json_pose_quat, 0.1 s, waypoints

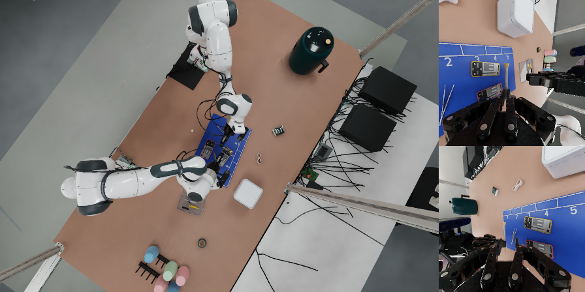R 474 -59 226, -2 67 -74, 3 -74 -67, 36. L 438 4 195, 1 -71 -71, 1 -71 71, 9. Camera 513 -136 1423, -7 10 -99, 84 54 0
{"right": {"position": [0.474, -0.059, 0.226], "rotation": [0.362, -0.932, -0.016, 0.004], "gripper": 0.036}, "left": {"position": [0.438, 0.004, 0.195], "rotation": [0.383, 0.924, 0.007, 0.004], "gripper": 0.009}}

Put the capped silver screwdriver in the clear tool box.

{"right": {"position": [0.479, -0.046, 0.232], "rotation": [0.381, -0.925, -0.009, 0.006]}, "left": {"position": [0.439, 0.000, 0.196], "rotation": [0.382, 0.924, 0.006, 0.002], "gripper": 0.000}}
